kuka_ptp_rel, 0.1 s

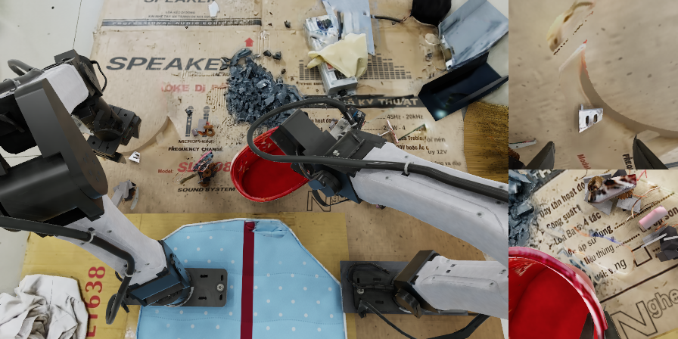R joints 46 82 45 -38 22 75, 239 -62 89, 44 -7 -90, -49 -86 -17, 5. L joints 25 107 67 -50 1 -46, 292 357 50, 0 0 -100, 95 -32 0, 60. Camera -10 34 716, 35 5 -94, 2 -100 -5

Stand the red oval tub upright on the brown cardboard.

R: PTP_REL {A1 0.17, A2 0.87, A3 -0.61, A4 1.17, A5 0.09, A6 0.57}
R: GRIP(0.0)
L: PTP_REL {A1 -0.04, A2 1.35, A3 -1.04, A4 2.16, A5 -0.03, A6 -0.14}
L: GRIP(59.7)
